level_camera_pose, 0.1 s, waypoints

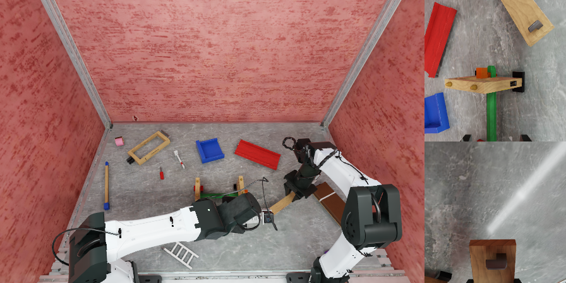R 306 785 379, -14 98 -14, 58 -3 -81, 27. L 100 703 298, 39 75 54, 2 58 -82, 33. Camera 885, 1 77 64, 100 -1 0
R576696345486598486558497419027 L525676324539575554502558418033

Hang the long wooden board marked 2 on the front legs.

R568696338473592472537483409000 L529676320525571566478570432032
